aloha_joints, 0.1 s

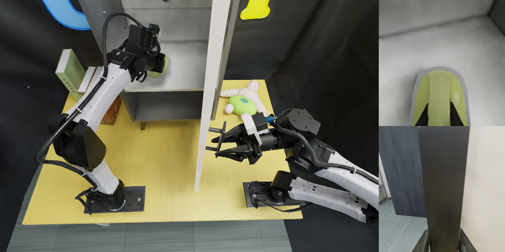R joints 54 36 40 1 -43 3, 49 -44 493, -13 99 6, 99 13 0, 30. L joints -23 97 97 -40 -4 -3, 451 134 421, 75 -23 -62, -30 -95 -1, 17. Camera -167 39 963, 51 -2 -86, -4 -100 0
[-0.397, 1.688, 1.699, -0.691, -0.067, -0.054, 0.19, 0.937, 0.636, 0.698, 0.010, -0.757, 0.059, 0.33]

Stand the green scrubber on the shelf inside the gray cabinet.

[-0.375, 1.829, 1.813, -0.677, -0.019, -0.020, 0.00, 0.939, 0.629, 0.707, 0.006, -0.739, 0.072, 0.00]
